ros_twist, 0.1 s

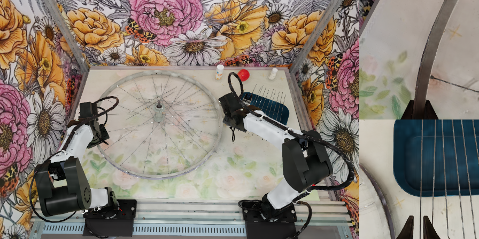R 363 -213 97, 49 -27 -83, -47 -88 2, 13. L 265 398 82, 23 27 -94, 54 -84 -10, 13. Camera -124 29 928, 51 1 -86, 2 -100 -1

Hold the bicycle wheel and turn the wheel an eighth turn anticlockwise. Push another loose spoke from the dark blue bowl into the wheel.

right_twist: {linear: {x: 0.000, y: 0.000, z: 0.000}, angular: {x: 0.00, y: 0.00, z: 0.00}}
right_gripper: {position: 0.013}
left_twist: {linear: {x: 0.000, y: 0.000, z: 0.000}, angular: {x: 0.00, y: 0.00, z: 0.00}}
left_gripper: {position: 0.008}
